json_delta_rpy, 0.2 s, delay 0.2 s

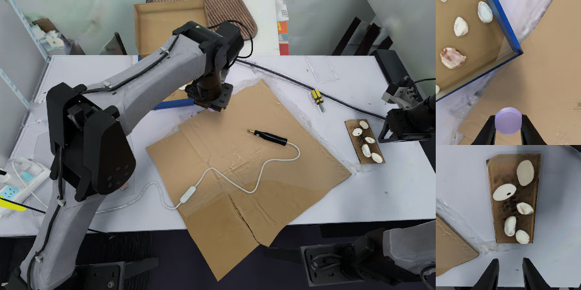R 277 -470 90, 1 0 -100, -4 -100 0, 28. L 421 -20 64, 18 -9 -98, -40 -92 1, 28. Camera 61 7 564, 42 -6 -90, -7 -100 3

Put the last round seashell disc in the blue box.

{"right": {"grip": 0.30}, "left": {"position": {"x": 6.9, "y": 7.4, "z": 3.0}, "rotation": {"roll": -0.3, "pitch": -0.7, "yaw": -0.3}, "grip": 0.28}}
